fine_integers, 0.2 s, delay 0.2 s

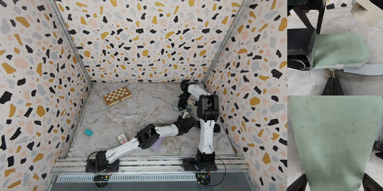R 442 -278 37, 1 1 -100, -94 33 0, 86. L 361 -294 19, 87 -32 -38, -35 -94 -1, 4. Camera -145 62 870, 64 -2 -77, -1 -100 1
44201,-27773,3662,-18105,25542,45,8573,36109,-29405,1870,24235,-4468,16323,371

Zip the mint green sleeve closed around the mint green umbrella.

43519,-28862,3262,-18390,25889,-76,4551,36615,-27739,2048,24171,-4315,16461,0
